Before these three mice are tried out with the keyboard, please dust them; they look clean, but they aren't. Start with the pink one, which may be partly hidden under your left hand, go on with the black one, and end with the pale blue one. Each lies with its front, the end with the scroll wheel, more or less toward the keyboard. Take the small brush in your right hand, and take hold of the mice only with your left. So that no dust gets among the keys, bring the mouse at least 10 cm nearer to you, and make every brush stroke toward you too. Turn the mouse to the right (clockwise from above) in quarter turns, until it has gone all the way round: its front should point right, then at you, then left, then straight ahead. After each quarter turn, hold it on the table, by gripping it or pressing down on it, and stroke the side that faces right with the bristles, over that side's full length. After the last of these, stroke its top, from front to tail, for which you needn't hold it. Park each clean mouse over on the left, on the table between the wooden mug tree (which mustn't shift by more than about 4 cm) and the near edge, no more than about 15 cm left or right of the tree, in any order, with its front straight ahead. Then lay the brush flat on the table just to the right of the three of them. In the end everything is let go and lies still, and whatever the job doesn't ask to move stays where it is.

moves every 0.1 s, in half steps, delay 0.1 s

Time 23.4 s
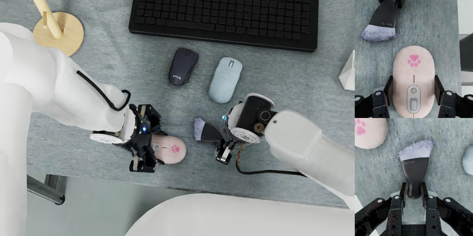C573 R524744312486599506540500592028e582674268 L493744306542591495511500599060e448633306

R492500501 L500506500
L500506500e478514499
L498504500e478514499
L496504498
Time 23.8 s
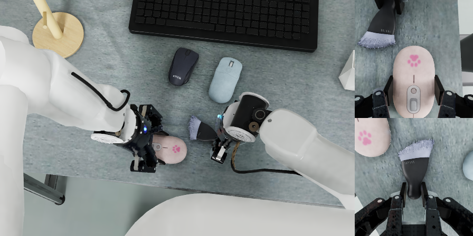C573 R523743312486599506540500592028e580674269 L494744307543590495511500599060e447634305

L496504497
L496504497
L496504497
L496504497
L496504497
L496504497
L496504497
L496504497
L496504497
L496504497
R489500493 L496504497
R478500488500502500490 L496504497
R470502483 L496504497
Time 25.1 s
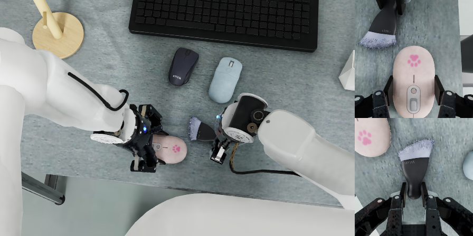C573 R522744312487599507541499591028e579675269 L494744307543590495511500599060e445635305

R470502481 L496504497
R485500478 L496504497e482512498
R501500474 L496504497e479512496
R512502462 L496504497
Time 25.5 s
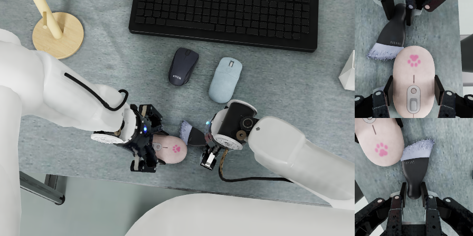C573 R519743308487599507541499591028e579676267 L494744307543590495511500599060e444635305

R510504452 L496504497
R506504451 L496504497
R504502451 L496504497
R498502450 L496504497
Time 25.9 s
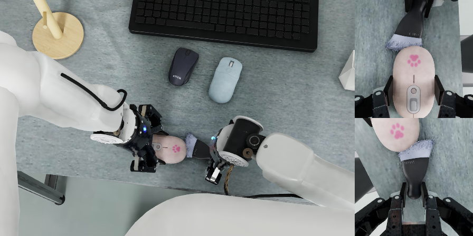C573 R521743300487599507541499591028e583678263 L493744307543590495511500599060e443636305

R492502449 L496504497
R486502451 L496504497
R483502458 L496504497e488508497
R480500466 L496504497e488508497
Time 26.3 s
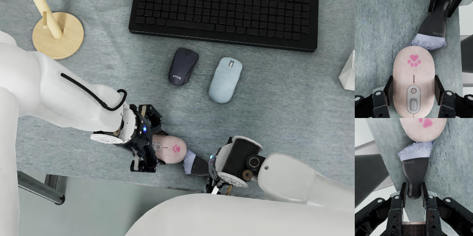C573 R519744291487599507541499591028e584680259 L493744307543590495511500599060e443636305

R476500471 L496504497
R493500475 L496504497
R510500479 L496504497
R531502486 L496502497498504502490
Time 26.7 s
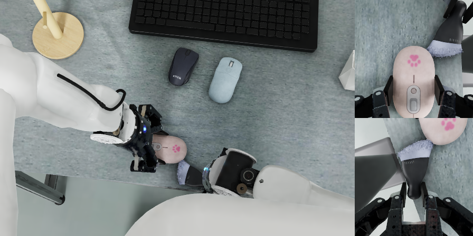C573 R518744287487599506540500591028e585681256 L493744307543590495511500599060e442636305

R537502490 L496500497498508502490
R534502496 L498492496500530502490
R526500501e529486503 L500486496500552500490
R515500510e517486510 L504486503502564500490
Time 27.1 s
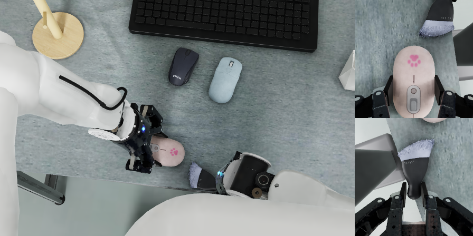C573 R524744285487599506541500591028e589680255 L492743305540590485532501595060e445636305

R508498519 L503494506502572500490e530502500
R504498520 L504498503502574500490e532510498
R503498522 L504500502502572500490
R501498524 L506498499500574500490
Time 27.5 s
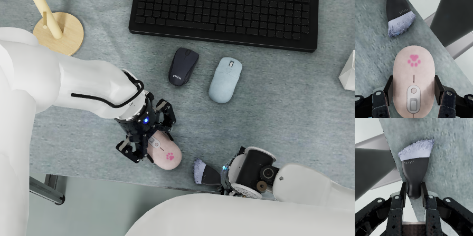C573 R525744289487599506540500592028e590678257 L492742305527590467576500565060e453635305

R499498524 L504498502500574500490
R499498524 L502500504502574500490
R501498524 L504500502502574500490e537518490
R501498524 L504502500500566500490e523522491
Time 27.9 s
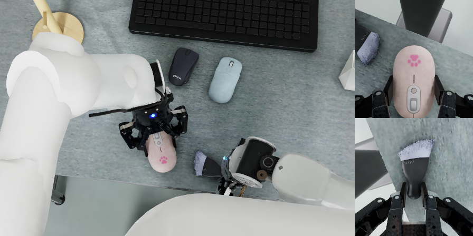C573 R526744293487599506540500592028e590677260 L491742306505591458599501513060e463637303

R501498522 L508506497500552498490
R501498522 L506508497500530498490
R501498524 L504508500500512500490
R501498524 L502508502e484518500
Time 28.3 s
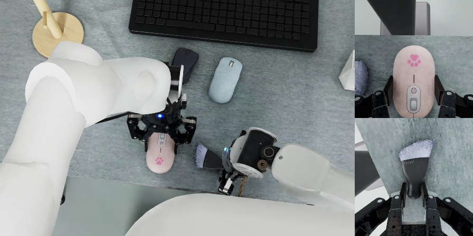C573 R526744298487599506540500592028e589676262 L491743306495591458599501490060e467640302

R501498524 L504506500e478518501
R501498522 L504504498
R499498522
R499498524 L500492500500500500517
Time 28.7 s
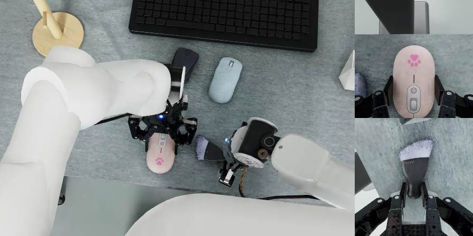C573 R527744301487599506540500591028e588675264 L492744306495590458599501489060e465642302

R501498524 L500482500500500500517
R501496524 L500460504502498498515
R501498522 L501446506
R499498522 L499458508504478500500
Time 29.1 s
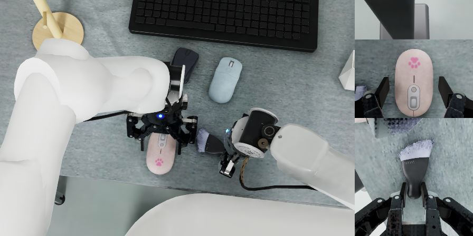C573 R527744306487599506540500592028e586674266 L491738305495590457599500489076e462637304

R501498522 L498478504506460501500
R501496524 L494492501506444501466
R501496524 L494496501508432501466
R499498522 L490498497508426503477
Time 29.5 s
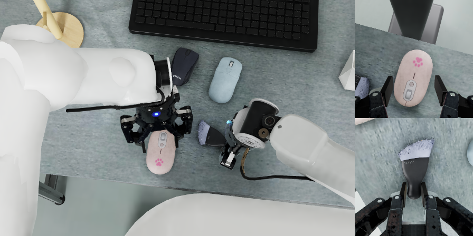C573 R528744311487599506540500591028e585673268 L491735305510593464596501529047e452633305

R499498522 L489498495506426503494
R499498522 L487498495504428503500e449488498
R501498522 L487498495505426505500e464482498
R496498517 L484498502505428509500
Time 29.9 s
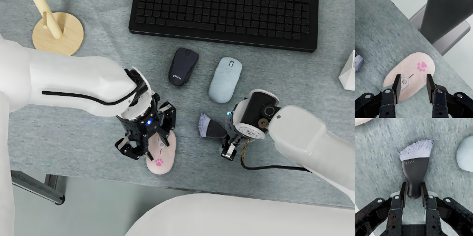C573 R528744315487599506540500592028e583672270 L490735304523595477565502576042e439633305

R491498513 L488502497503428508500
R475496507 L489510495503432506500
R464496506 L491516493501438506500
R454498505 L493514495498460504500
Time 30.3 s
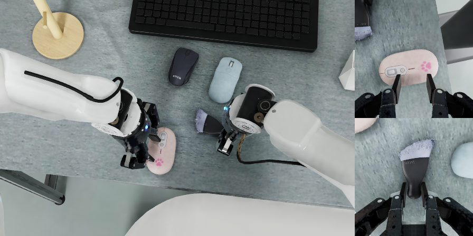C573 R524744317487599506541500591028e579672272 L487737305526596493519502598042e433634304

R452500506 L497508494498482502500
R460500503 L500504500500492500500
R470498502 L502504500
R486500502
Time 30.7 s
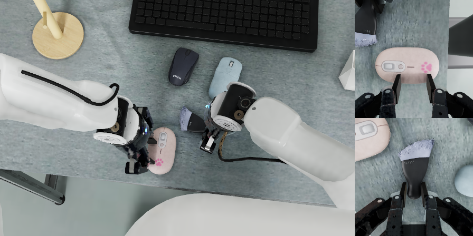C573 R517744317487599506541500591028e573672273 L487739304525597494511503599042e431637303

R494500501 L502502502
L502504502
L500506502
L500506500
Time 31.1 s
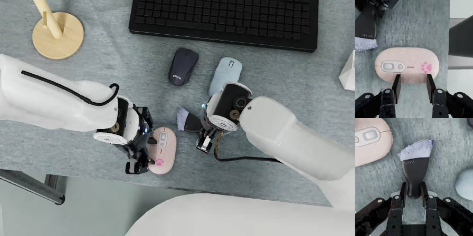C573 R516744318487599506541500591028e572672274 L487739304526596494511504599043e431637303

L500504500
L500504500
L500504500
L500504500
L500504500
L500504500
L500504500
L500504500
L500504500
L500504500
L500504500
L500504500
R491500495 L500506500
R484498488 L500506500
R480500482 L500506500
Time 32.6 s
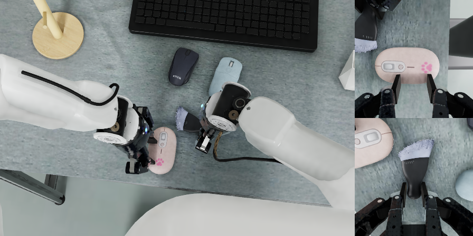C573 R515744317486599506541500591028e572672274 L487739304526596494511503599043e431637303

R480502482 L500508500
R493502475 L500508500
R504500469 L500508500
R512502452 L500508500
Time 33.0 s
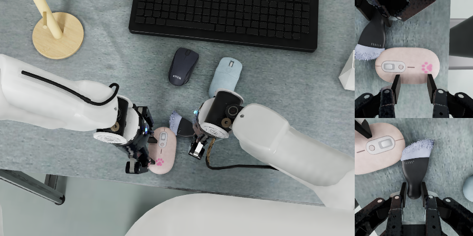C573 R513743313487599507541499591028e572674272 L487739304526596494511504599044e431637303

R511504440 L500508498
R507504437 L500506498
R501504437 L500506500
R495502438 L500508500
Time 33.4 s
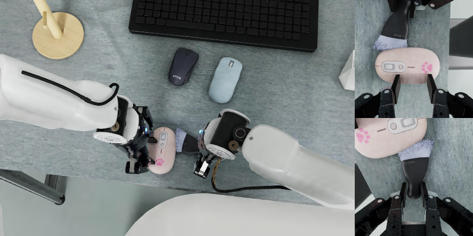C573 R515743304487599507541499591028e577677267 L487739304526596494511504599044e431637303

R492502434 L500508498
R490502435 L500508498
R488504431 L500506500
R481502440 L500506500
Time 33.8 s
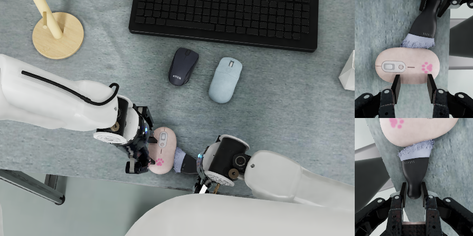C573 R514744291487599507541499591028e580680261 L487739304526596494511504599044e431637303

R477500446 L500508498
R477500460 L500508498
R476500469 L500506500
R499500476 L500506500
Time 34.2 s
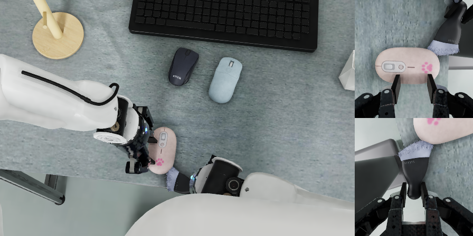C573 R510744283487599506541499591028e580682258 L487739304526596494511504599044e431637303

R522498479e530492496 L500508498
R543502487e544486499 L500508498
R550500494 L500506498
R536492516 L500506498
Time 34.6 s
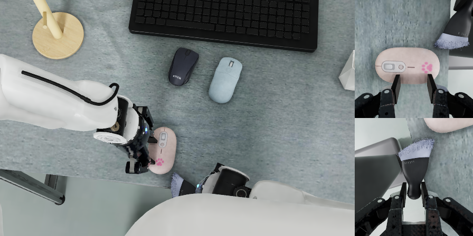C573 R515744280486599507540500592028e584681258 L487739304526596494511504599044e431637303

R520486534498502496490 L500508500
R512472565499502494490 L500508500
R509464579499500492490 L500508498
R509460590499502492490 L500508498
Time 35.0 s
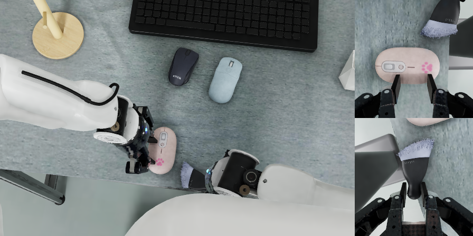C573 R519739290490599504540500592028e585677263 L487739304526596494511504599044e431637303

R509460592497502494490 L500506498
R499468593497500494490e472452566 L500506498
R489474592499502492490e456450568 L500508498
R465482579501500492490 L500508498
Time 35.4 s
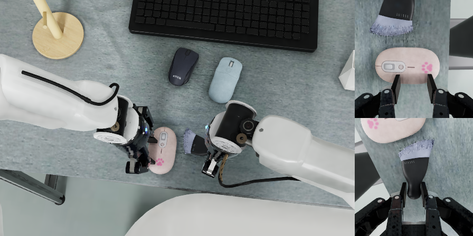C573 R519734307495600501541501591028e578670274 L487739304526596494511504599044e431637303

R447492561 L500506498
R451502530 L500506498
R465506512 L500508498
R484516498e481492508 L500508498
